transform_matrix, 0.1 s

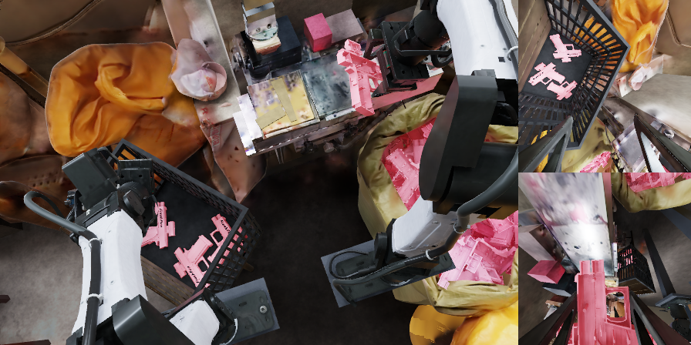R 314 -246 91, 20 34 -92, -98 14 -17, 64. L 289 232 7, 51 2 -86, 82 -29 48, 81. Camera -10 0 694, 34 1 -94, -30 -94 -12
right matrix: -0.073 -0.976 0.205 0.314 -0.928 0.141 0.344 -0.246 -0.365 -0.165 -0.916 0.091; gripper: 0.064
left matrix: 0.239 0.825 0.513 0.289 0.956 -0.291 0.023 0.232 0.168 0.485 -0.858 0.007; gripper: 0.081

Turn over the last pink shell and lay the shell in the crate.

right matrix: -0.082 -0.953 0.290 0.305 -0.779 0.243 0.578 -0.203 -0.622 -0.179 -0.763 0.104; gripper: 0.048
left matrix: 0.390 0.701 0.598 0.281 0.921 -0.316 -0.230 0.183 0.027 0.640 -0.768 0.029; gripper: 0.082
